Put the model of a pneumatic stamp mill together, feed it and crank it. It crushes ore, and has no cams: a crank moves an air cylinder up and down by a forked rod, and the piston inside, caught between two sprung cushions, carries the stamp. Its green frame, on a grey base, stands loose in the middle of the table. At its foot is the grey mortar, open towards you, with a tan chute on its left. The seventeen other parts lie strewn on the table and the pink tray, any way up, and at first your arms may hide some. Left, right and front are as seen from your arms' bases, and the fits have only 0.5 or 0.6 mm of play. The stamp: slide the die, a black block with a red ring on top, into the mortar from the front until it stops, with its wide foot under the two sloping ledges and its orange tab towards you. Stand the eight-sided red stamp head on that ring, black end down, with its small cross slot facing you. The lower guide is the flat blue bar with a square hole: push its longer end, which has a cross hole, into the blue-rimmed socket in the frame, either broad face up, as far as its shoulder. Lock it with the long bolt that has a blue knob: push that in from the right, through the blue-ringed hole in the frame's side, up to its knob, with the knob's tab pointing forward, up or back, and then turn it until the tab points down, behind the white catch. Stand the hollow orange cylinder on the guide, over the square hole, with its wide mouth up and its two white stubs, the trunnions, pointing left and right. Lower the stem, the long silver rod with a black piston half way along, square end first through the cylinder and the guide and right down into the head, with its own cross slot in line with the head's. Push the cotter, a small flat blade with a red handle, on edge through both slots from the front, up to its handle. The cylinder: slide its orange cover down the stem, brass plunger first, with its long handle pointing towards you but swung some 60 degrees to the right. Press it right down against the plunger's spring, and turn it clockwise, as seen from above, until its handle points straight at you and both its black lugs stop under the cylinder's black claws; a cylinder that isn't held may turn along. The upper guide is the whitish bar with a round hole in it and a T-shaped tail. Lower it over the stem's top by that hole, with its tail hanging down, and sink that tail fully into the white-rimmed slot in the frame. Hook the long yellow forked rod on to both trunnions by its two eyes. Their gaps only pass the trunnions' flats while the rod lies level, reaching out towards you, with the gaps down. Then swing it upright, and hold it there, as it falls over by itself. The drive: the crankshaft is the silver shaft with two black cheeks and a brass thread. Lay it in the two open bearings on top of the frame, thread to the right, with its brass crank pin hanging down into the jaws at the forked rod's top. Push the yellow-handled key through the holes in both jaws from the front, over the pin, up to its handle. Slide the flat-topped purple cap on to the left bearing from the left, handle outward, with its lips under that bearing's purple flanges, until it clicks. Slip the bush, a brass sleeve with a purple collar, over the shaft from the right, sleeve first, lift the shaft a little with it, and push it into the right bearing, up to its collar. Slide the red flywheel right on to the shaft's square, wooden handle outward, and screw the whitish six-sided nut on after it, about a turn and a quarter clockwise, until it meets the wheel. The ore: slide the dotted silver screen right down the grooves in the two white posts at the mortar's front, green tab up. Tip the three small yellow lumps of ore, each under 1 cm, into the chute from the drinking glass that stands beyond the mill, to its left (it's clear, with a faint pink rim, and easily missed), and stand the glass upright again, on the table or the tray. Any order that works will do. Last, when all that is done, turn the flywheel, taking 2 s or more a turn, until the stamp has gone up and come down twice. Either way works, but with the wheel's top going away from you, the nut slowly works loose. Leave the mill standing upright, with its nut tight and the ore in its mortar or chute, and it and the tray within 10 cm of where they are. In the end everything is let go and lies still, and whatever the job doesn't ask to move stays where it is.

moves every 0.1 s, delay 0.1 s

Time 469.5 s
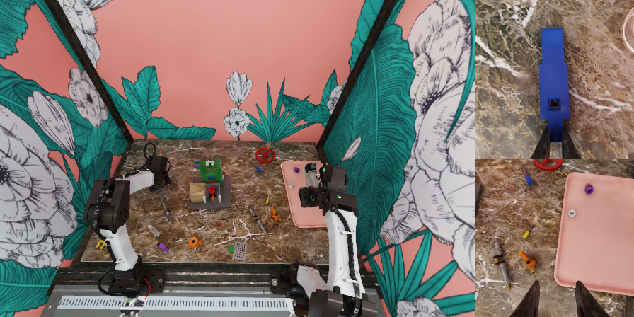C551 R562676348493582557598494520035 L405724389476589538583499556013

L500468500
L500467502
L500471505503500500490
L500475505504500500490
L501478506504500500490
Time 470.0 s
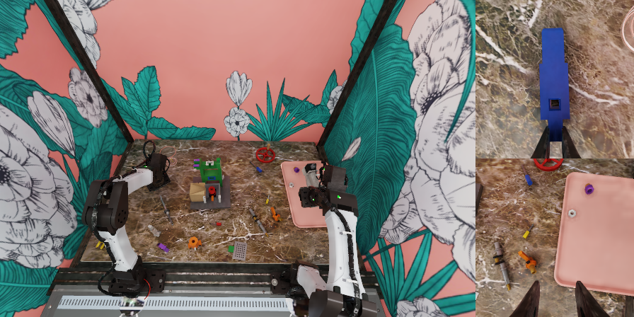C551 R562676348493582557598494520035 L405721387475591535583501556013

L501478506504500500490
L501478507505500500490
L501478507505500500490
L501477508505500500490
L501477508505500500490
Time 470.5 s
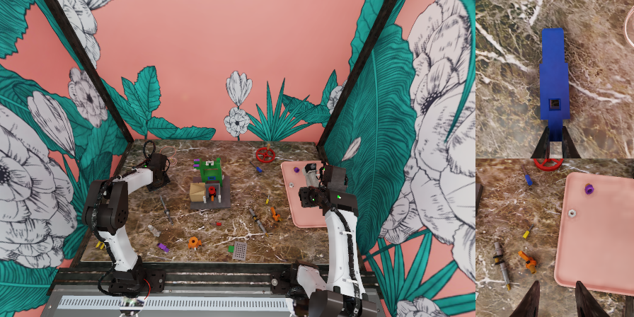C551 R562676348493582557598494520035 L405721387475591534583502556013

L501477508506500500490
L501478508506500500490
L501478508506500500490
L501478508506500500490
L501478508506500500490
L501480508505500500490
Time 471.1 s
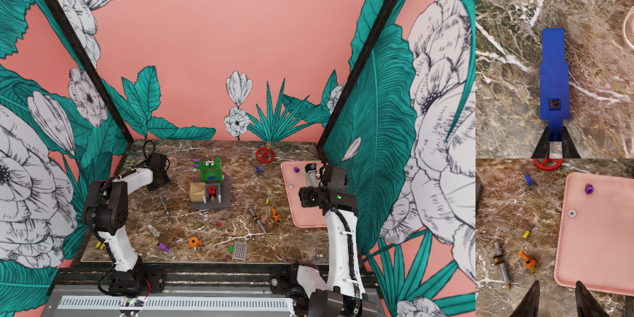C551 R562676348493582557598494520035 L405719387475591535583501556013

L500486506503500500490
L500494503
hold
hold
hold
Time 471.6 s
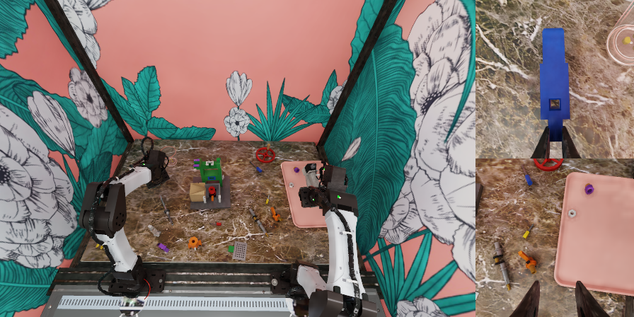C551 R562676348493582557598494520035 L405715388476589538583499556013

hold
hold
hold
hold
hold
